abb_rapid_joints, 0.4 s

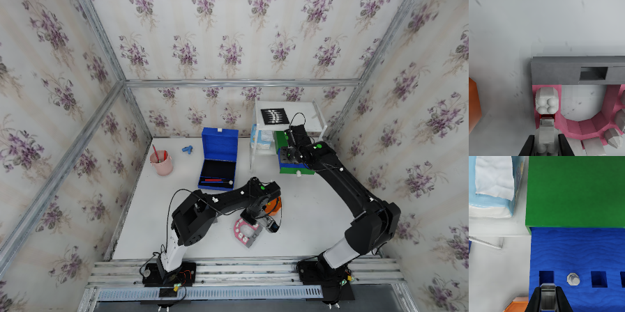R joints 23 93 93 -53 17 20, 402 -184 252, 64 -5 -77, -5 -100 2, 13. L joints -59 117 91 -64 1 71, 195 -28 58, -1 0 -100, -76 65 1, 19. Camera -119 65 882, 63 -2 -77, -1 -100 1
T_ROB_R: MoveAbsJ [22.8,93.1,92.6,-53.3,16.8,19.8], vmax, fine, tool0;
T_ROB_R: g_MoveTo 12.7;
T_ROB_L: MoveAbsJ [-59.1,117.2,91.3,-64.3,1.0,70.8], vmax, fine, tool0;
T_ROB_L: g_MoveTo 18.5;

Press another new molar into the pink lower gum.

T_ROB_R: MoveAbsJ [23.1,92.4,92.9,-53.5,17.2,20.3], vmax, fine, tool0;
T_ROB_R: g_MoveTo 7.2;
T_ROB_L: g_MoveTo 14.1;
